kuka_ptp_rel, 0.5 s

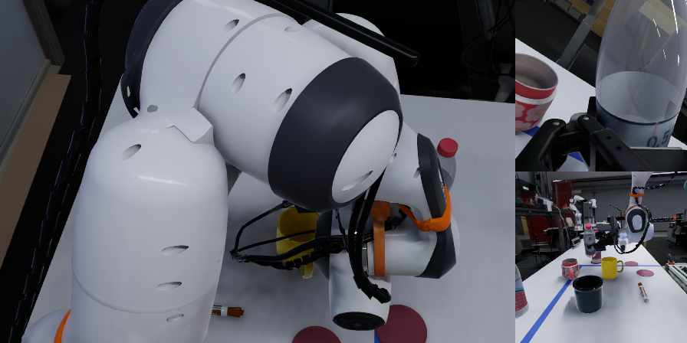R joints -25 21 -15 -148 142 104 -23, 513 -255 165, 99 -4 -15, 5 -83 55, 67. Camera -124 -132 938, 60 6 -80, 10 -99 0

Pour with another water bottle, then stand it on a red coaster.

PTP_REL {A1 -13.62, A2 5.12, A3 -10.48, A4 -1.73, A5 -22.32, A6 -11.86, A7 14.41}
GRIP(26.9)
